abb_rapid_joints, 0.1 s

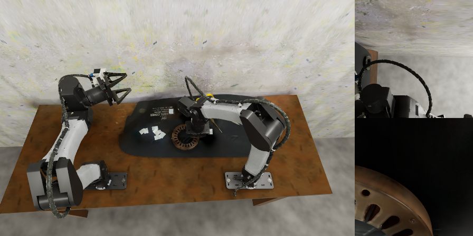R joints 47 103 63 -52 0 45, 204 -94 22, -2 -2 -100, 3 -100 2, 31. L joints 7 61 35 24 67 -91, 294 190 294, 50 -87 -1, 3 1 100, 79. Camera -195 11 894, 49 -2 -87, -1 -100 2
T_ROB_R: MoveAbsJ [46.8,102.9,62.7,-51.6,0.1,45.2], vmax, fine, tool0;
T_ROB_R: g_MoveTo 30.7;
T_ROB_L: MoveAbsJ [6.9,60.7,35.1,24.5,67.0,-90.7], vmax, fine, tool0;
T_ROB_L: g_MoveTo 79.1;

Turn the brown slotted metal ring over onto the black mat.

T_ROB_R: MoveAbsJ [47.3,103.7,63.2,-48.5,-0.1,47.3], vmax, fine, tool0;
T_ROB_R: g_MoveTo 57.3;
T_ROB_L: g_MoveTo 79.7;
